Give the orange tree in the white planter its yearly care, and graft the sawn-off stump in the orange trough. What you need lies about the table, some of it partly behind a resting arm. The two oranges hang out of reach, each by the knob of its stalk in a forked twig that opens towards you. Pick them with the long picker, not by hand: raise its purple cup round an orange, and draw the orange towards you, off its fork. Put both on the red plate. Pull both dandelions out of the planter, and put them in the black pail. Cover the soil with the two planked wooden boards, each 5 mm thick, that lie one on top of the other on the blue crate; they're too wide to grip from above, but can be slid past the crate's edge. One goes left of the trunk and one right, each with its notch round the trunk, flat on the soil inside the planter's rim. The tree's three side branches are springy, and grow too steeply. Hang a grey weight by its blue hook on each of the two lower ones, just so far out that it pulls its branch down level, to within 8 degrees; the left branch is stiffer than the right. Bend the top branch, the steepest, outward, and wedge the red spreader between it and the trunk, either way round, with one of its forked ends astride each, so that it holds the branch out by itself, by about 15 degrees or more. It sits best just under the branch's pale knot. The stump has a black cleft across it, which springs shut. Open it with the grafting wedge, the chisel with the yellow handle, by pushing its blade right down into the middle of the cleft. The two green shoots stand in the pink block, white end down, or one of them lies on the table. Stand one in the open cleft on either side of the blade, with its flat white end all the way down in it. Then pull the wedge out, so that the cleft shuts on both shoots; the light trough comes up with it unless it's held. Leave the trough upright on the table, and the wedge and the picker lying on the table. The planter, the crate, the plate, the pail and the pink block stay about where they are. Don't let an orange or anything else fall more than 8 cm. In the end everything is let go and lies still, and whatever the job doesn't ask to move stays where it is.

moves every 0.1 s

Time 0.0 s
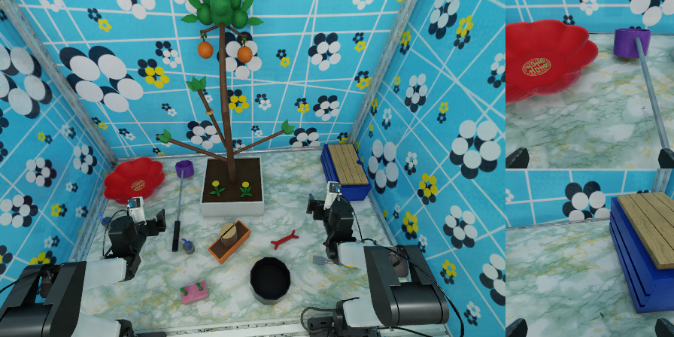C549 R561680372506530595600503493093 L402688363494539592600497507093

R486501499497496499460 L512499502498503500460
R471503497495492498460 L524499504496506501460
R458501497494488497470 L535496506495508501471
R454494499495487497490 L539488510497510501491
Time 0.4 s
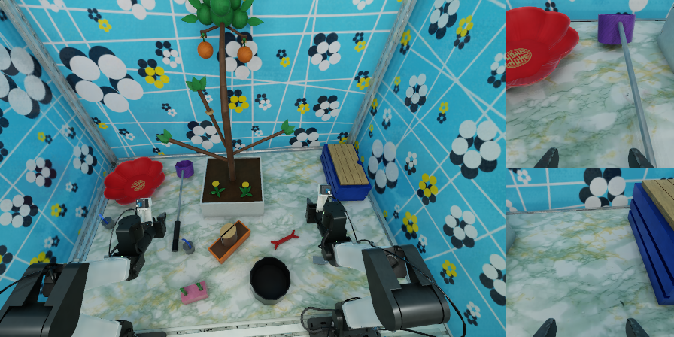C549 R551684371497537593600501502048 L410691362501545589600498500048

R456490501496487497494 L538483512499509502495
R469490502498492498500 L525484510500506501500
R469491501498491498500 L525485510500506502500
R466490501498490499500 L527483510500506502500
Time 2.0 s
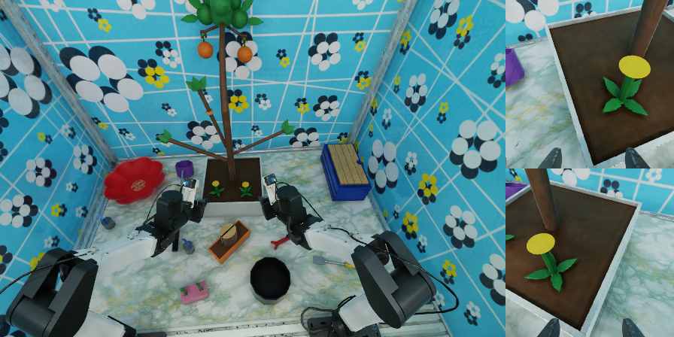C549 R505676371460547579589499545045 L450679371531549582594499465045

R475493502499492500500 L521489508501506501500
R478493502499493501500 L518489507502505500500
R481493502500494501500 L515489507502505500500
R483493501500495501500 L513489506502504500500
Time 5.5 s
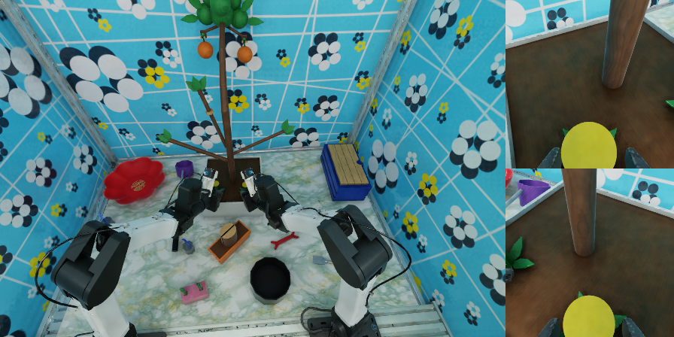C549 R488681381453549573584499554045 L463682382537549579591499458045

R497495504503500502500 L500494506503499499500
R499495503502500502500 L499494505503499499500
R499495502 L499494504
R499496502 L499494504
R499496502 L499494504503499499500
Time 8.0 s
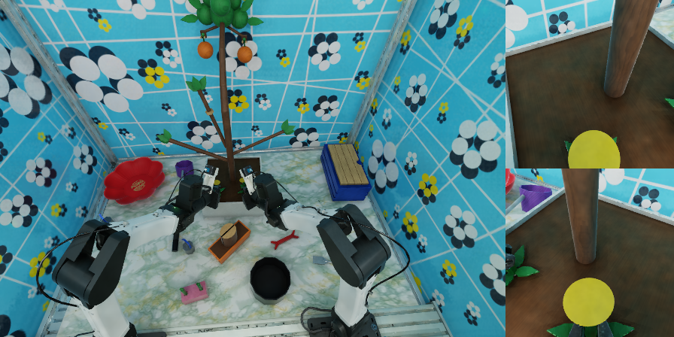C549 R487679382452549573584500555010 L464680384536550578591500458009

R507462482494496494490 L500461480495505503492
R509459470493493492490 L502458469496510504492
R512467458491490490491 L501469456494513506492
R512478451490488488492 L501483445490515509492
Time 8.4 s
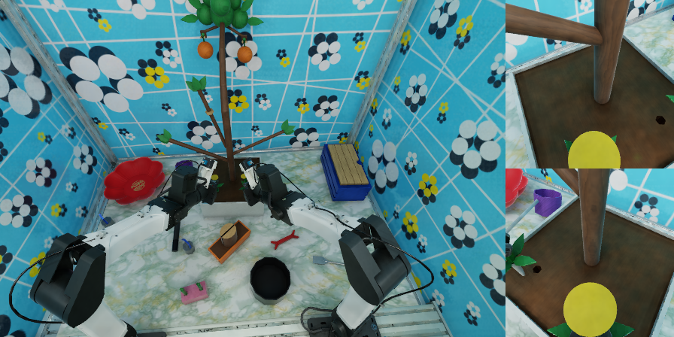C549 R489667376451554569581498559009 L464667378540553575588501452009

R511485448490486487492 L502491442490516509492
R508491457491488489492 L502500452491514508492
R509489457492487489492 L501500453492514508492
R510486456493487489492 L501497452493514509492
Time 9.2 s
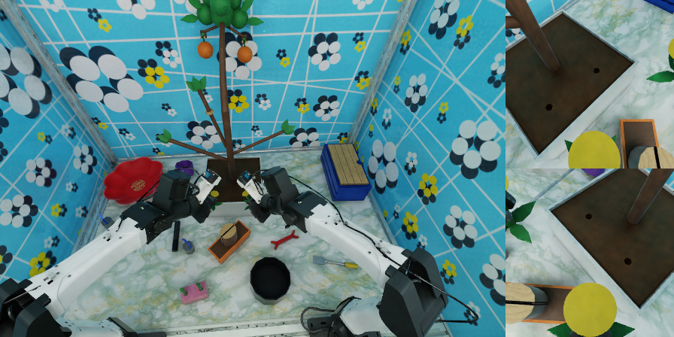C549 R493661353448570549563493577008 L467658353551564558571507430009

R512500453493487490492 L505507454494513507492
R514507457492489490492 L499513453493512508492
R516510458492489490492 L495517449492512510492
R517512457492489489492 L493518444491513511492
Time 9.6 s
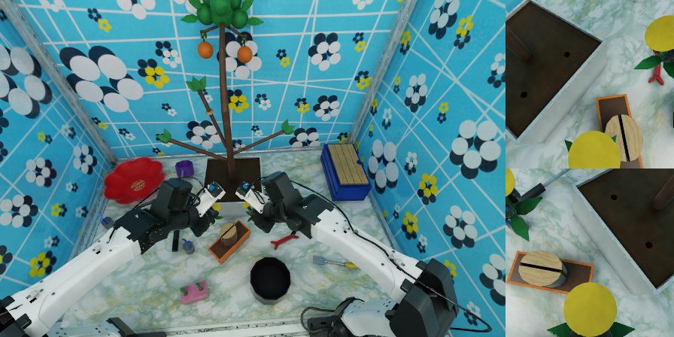C549 R494661343448575541555492583008 L468659341552570548562508422009

R516512462492490490492 L493515452492511509492
R518516456491489489492 L491512453492512509492
R521518451490488488492 L489510452492514510492
R523519446490487487492 L489508450492515510492
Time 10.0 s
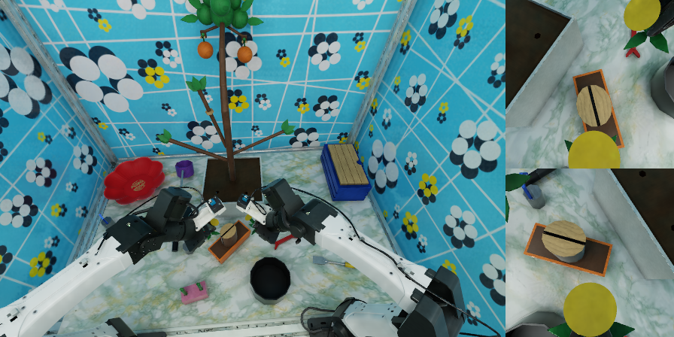C549 R497664334451581532546493589008 L466660329551577538551508415009

R523518443490485488492 L491504453493515508492
R524519443491485488492 L492500458495513506492
R522519450491487489492 L494498467497510504492
R522522451491487489492 L496495474498508502492
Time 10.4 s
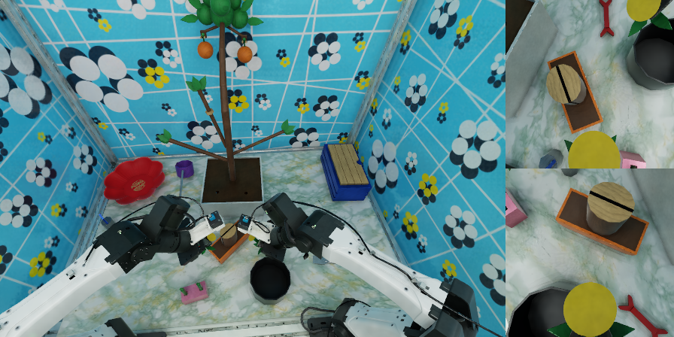C549 R500668321454586522533494594008 L465661319550581529541508409009

R522525452491488490492 L497495479499506501492
R518531460493490492492 L497496485499504501492
R512533472496492495492 L498496489
R506534485498495498492 L498496492
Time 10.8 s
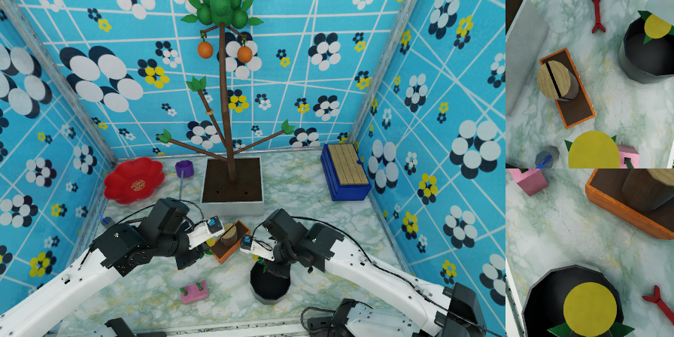C549 R503677312458590514524497597008 L464660317550582527538508408009

R501534494500497501492 L498496493
R501532495500498501492 L498495493
R501529495 L498495494
R502525495498498499492 L499495495
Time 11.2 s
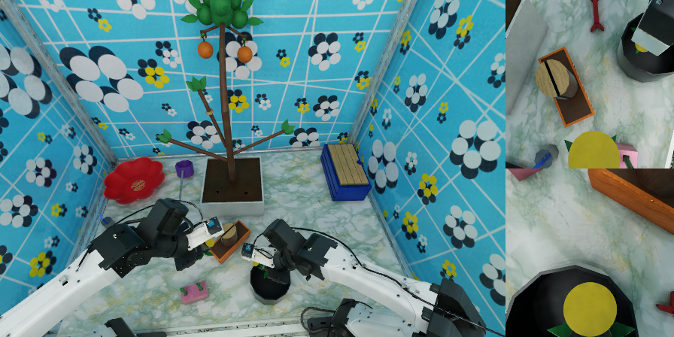C549 R503687311457589514524496597008 L464660316550582527537508408009

R502517495 L499497496
R504515493497498498492 L500500497
R506514491497499498492
R509517489496499497492
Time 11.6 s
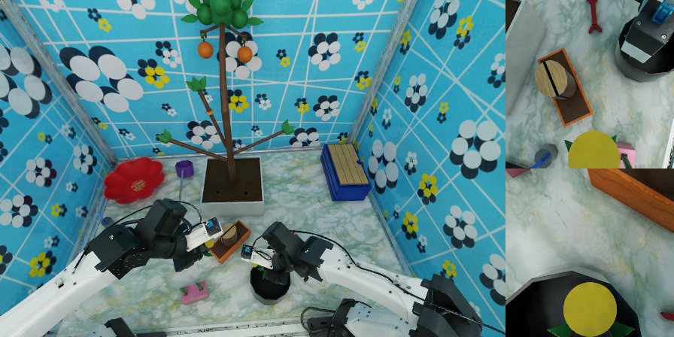C549 R502691311457589515524496597008 L464659315551582527537508407009

R509516489496499496492
R508515490496499496492
R509514490496499496492
R510515489495499496492
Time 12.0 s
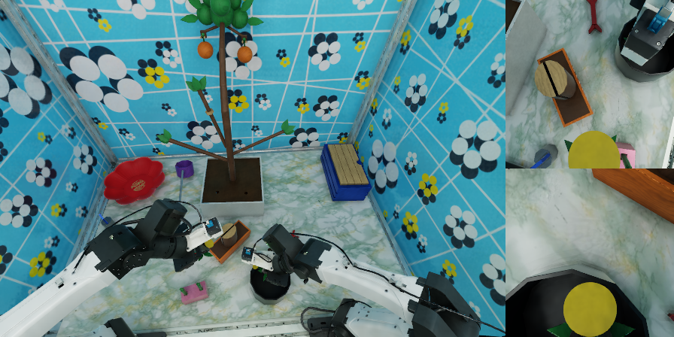C549 R503694311457589514523496597008 L464659315551582527536508407009

R510514489495499495492
R509511489495499496492
R509509490496499496492
R509507490496499497492
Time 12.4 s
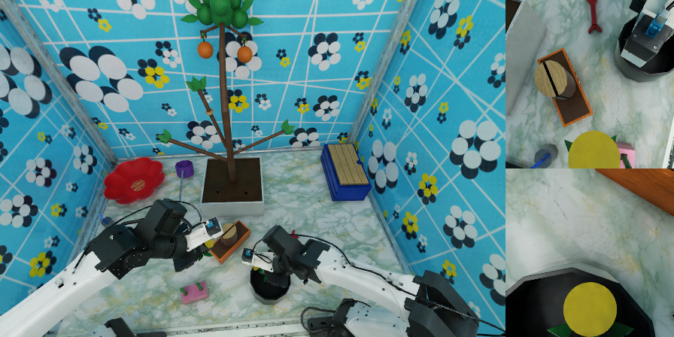C549 R503695311458590513523497597008 L464659315551582527536508407009

R508507490496499497492
R508506490496499497492
R508506490496499497492
R508505491496499497492
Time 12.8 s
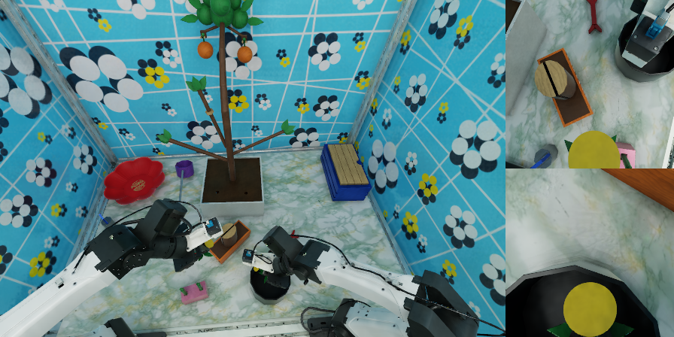C549 R504696310458590512523497597008 L464659315551582527536508407009

R507504492497499497492
R505502494498499498492
R504501496
R502500498
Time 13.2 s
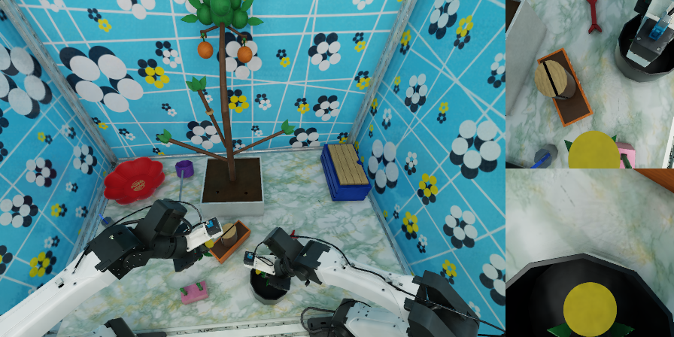C549 R505697308460591510523499597008 L464659315551582527536508407009

hold
hold
hold
hold
R499499501500500500526
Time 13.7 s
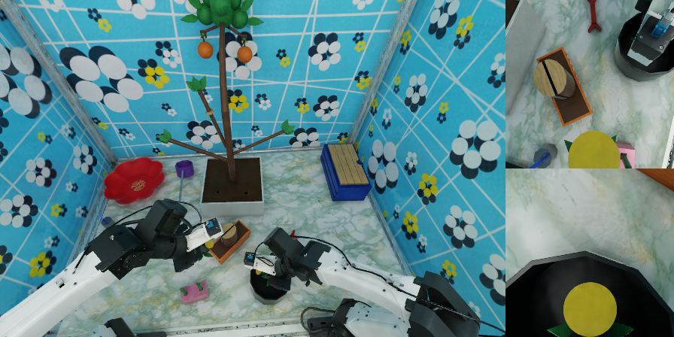C549 R505697308460591510522499598011 L464659315551582526536507407009

R499500501500500500526
R499500501500500500520
hold
hold
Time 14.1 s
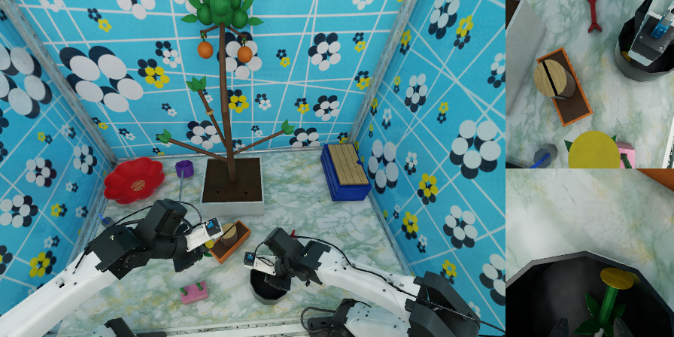C549 R505697308460591510522499598033 L464659315551582527536507407009

hold
hold
hold
hold
hold
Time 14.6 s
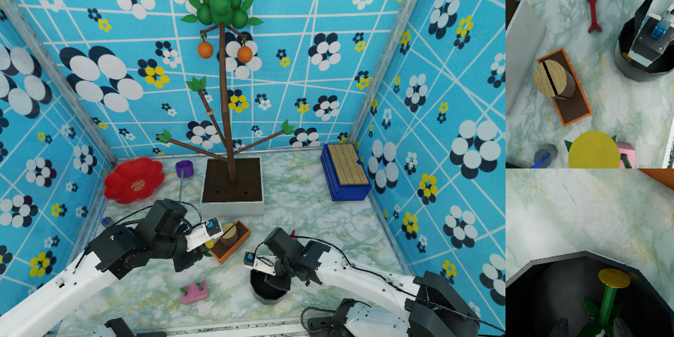C549 R505697308460591509522500598033 L464659315551582527536507407009

R508488496498500498500
R517477490496500495500
R519466498499498497500 L512503500500500501492
R519461508503497499500 L524506500499500502492
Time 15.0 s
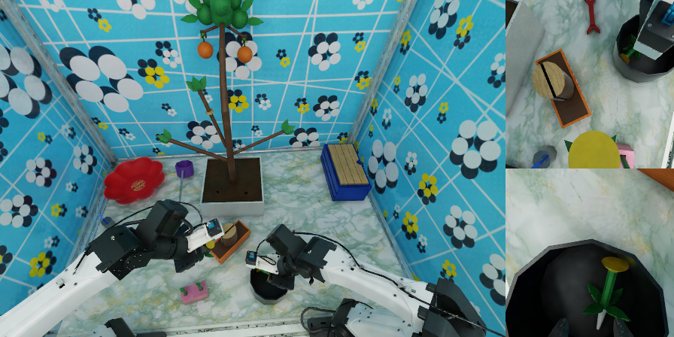C549 R508690308462592508521500598033 L466660314551582525535507407009

R526474520506495497540 L535510497498502504492
R531487524508492494540 L538511499497503505492
R533495527509490493540 L539505500499504504492
R533496528509491493521 L540500501500504502492
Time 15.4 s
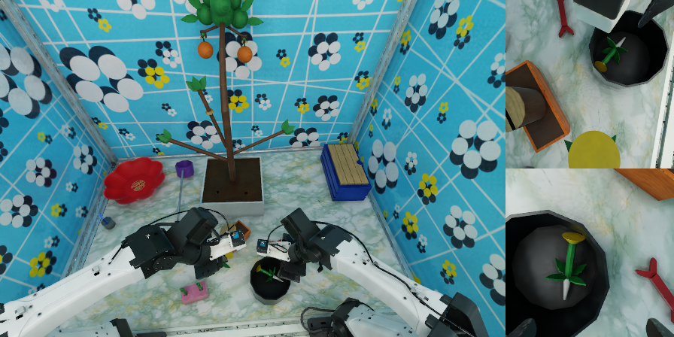C549 R517686316465593514518492598085 L478666309548586516526504404009

R532496531508493493512 L540500500500504502492
R532496532508495493500 L539501499500504502492
R524497523506496495500 L529500502501502502492
R525497523506496495500 L528501501500502503492
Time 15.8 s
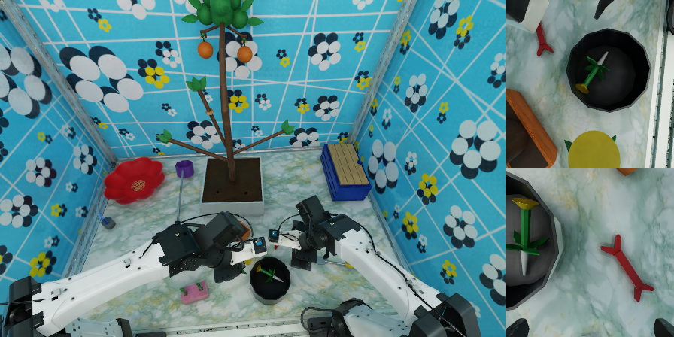C549 R526685325469593519515485598091 L489668306546588511519502402009

R527496526506497494500 L530501501500503503492
R532496533507499493500 L535504498499505504492
R525496526506499494500 L526506498499504505492
R526496527506499494500 L524506498499503505492
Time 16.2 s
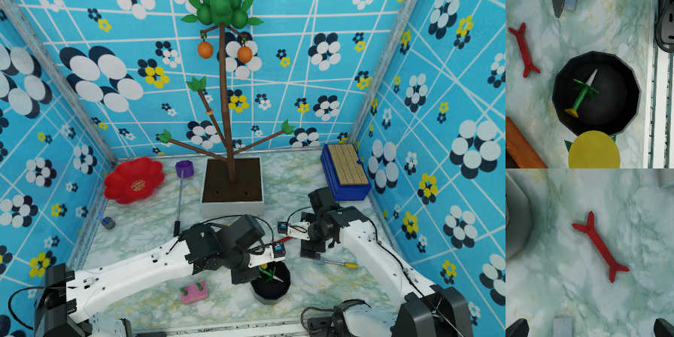C549 R534685333473594523514480597091 L499670304545589506512501401009

R528496531508499494500 L525505498499503504492
R534495537509500493500 L531506497499504504492
R528496531508500493500 L525506497499503504492
R528495531508499493500 L518509499499502503492
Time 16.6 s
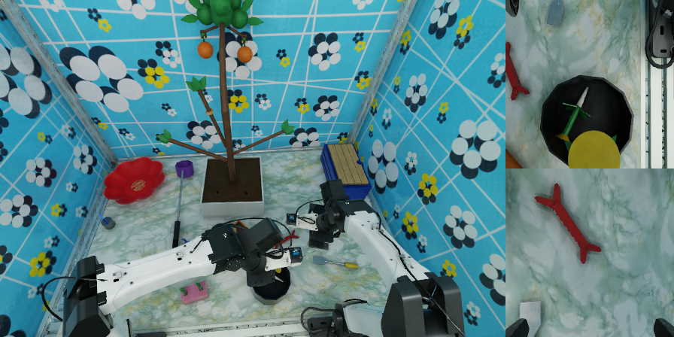C549 R543685341477593528514475596091 L509673302543590503506500400009

R530494533508500493500 L513511502
R536495537509501492500 L514513504500500501492
R529495531508501493500 L514510504
R529495530508500492500 L513511504502500498492
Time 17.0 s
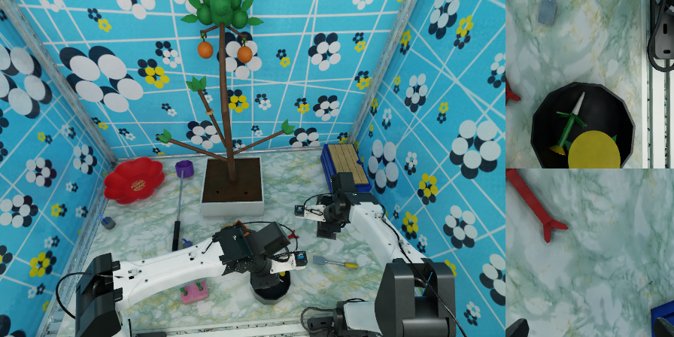C549 R551684350482592534513468594091 L511677302542591502505499400009

R531494532507500492500 L511512506502500497492
R537494537508501491500 L510518506502499498492
R531495530507501493500 L505519505
R531496529507501492500 L502523504
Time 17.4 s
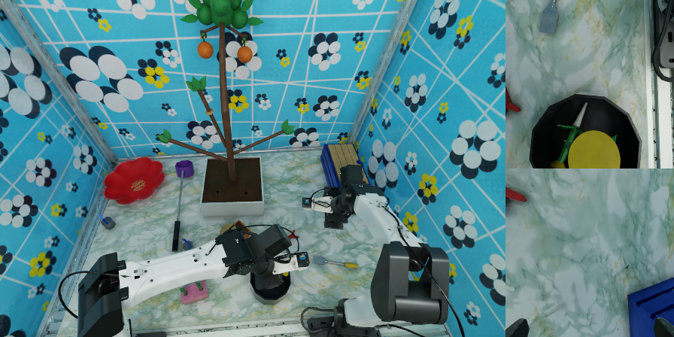C549 R560684359486591539512463592091 L514680302545589503505501400009

R533495530507501492500 L500526502500499502492
R538494536508502491500 L498530501499499503492
R532494529507502493500 L499525502499499503492
R532494529507501492500 L499522502499499503492
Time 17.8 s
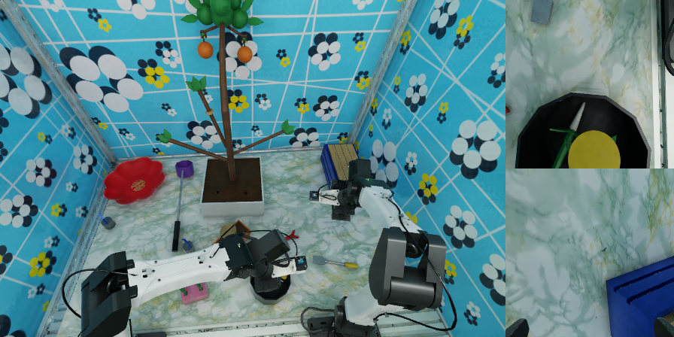C549 R568683367491590543510458590091 L513686302544590502505500400009

R534494530507501492500 L498520501499499503492
R539494536507502491500 L496522501499499503492
R532495528506502493500 L496520501499499504492
R532495527506502493500 L496518501499499504492
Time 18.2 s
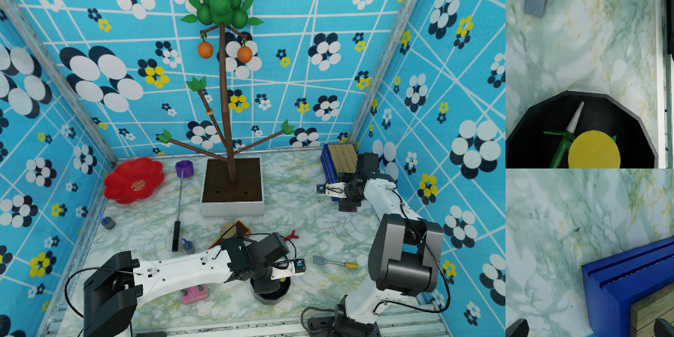C549 R577683375495588548508453588091 L513690302543590502505500400009

R533495527506502493500 L497514501499499503492
R536495530506503493500 L496513501499499503492
R532496526505503493500 L496513501499499504492
R527496521504502494500 L497511501499499503492
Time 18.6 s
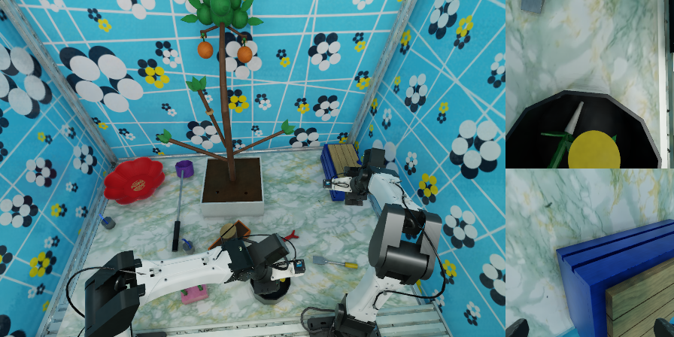C549 R585683383498586551507449586091 L513692302543590502505500400009

R524495518504502495500 L497511501499499503492
R523495517504503495500 L497510501499499503492
R521496514503503495500 L496510501499499503492
R518496512503503496500 L496510501499499504492
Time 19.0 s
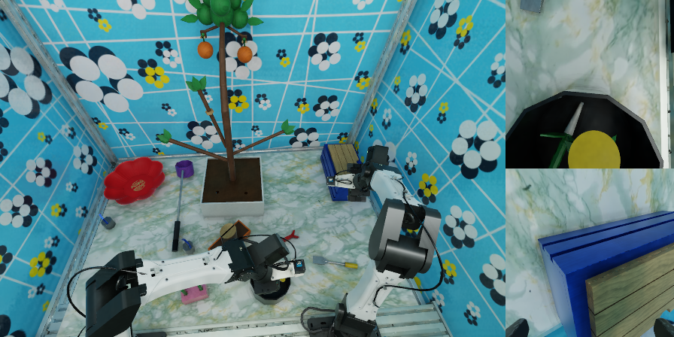C549 R588683387500585553506447585091 L513692302543590502505500400009

R517496511503503496500 L496509501499499503492
R518496510503503496500 L497506501
R518496510503503496500 L497502501
R518497511502504496500 L498500501
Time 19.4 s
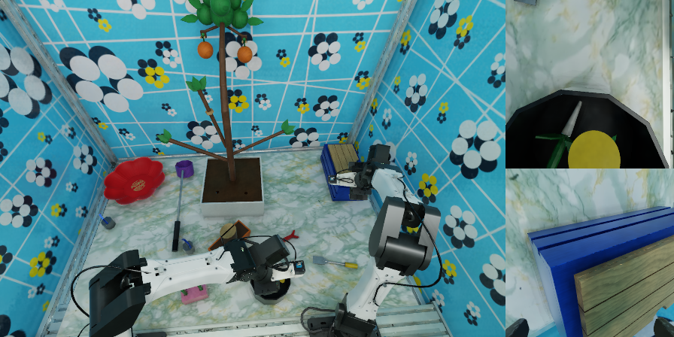C549 R591683389501584554506446584091 L512694302541591501505499400009

R516497509502503497500 L498500501
R514497507502503497500
R512497504502503497500
R511496503502503497500
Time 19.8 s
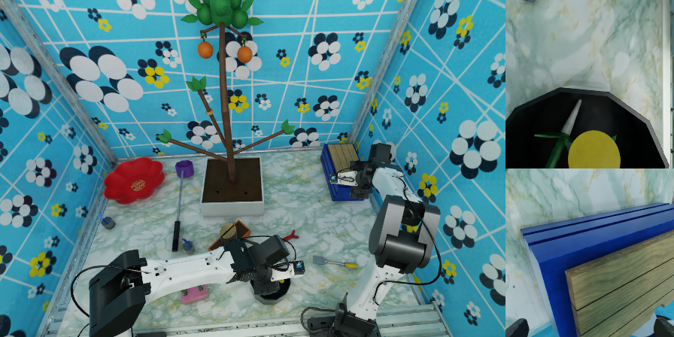C549 R592683390502584554506446584091 L512694302541591501505499400009

R510497503501503497500
R510497503501503497500
R509497503501503498500
R508498502
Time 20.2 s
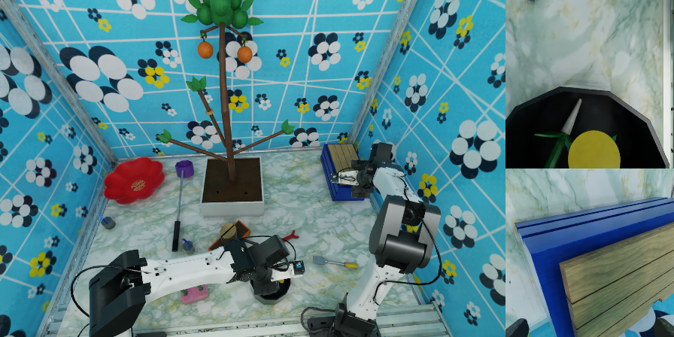C549 R594682390504584555506445583091 L512694302541591501505499400009

R505499501
hold
hold
hold
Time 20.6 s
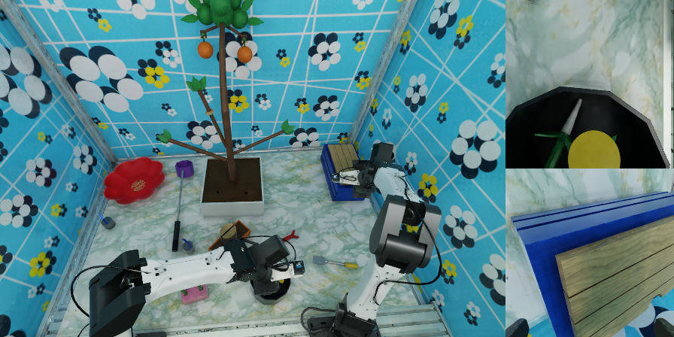C549 R595682390505583555506445583091 L512694302541591501505499400009

hold
R499504504501500500500 L500499500500500500526
R500509508502500500500 L500499500500500500526
R498519506500500500500 L501499500500500500520
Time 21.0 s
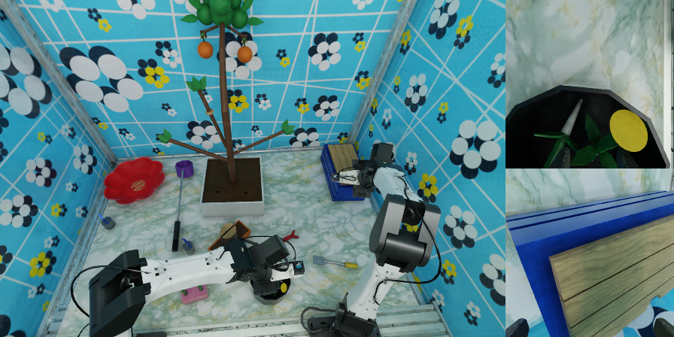C549 R595683392506583556506444583091 L512694302540592501505499400033

R496528501498500501500
R493536490493500503500 L501499500
R491543479488500504500 L501499500
R491538479488500504500 L497486501
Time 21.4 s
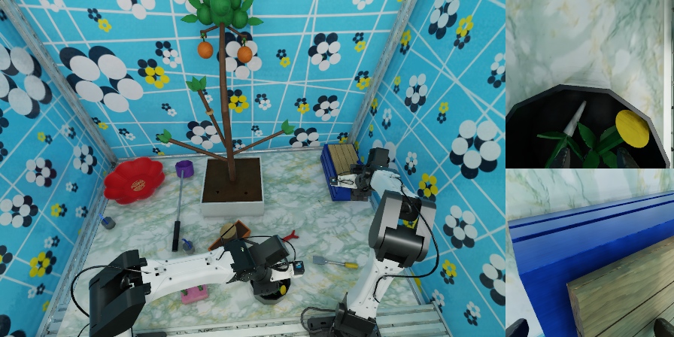C549 R595690392505584553507446584091 L511694302540592501505499400034

R491531481489500503500 L492473502
R491531476489500503500 L485462508506503499500
R492531472489500503500 L478453513513505497500
R492531471488500503500 L480458514513505496500
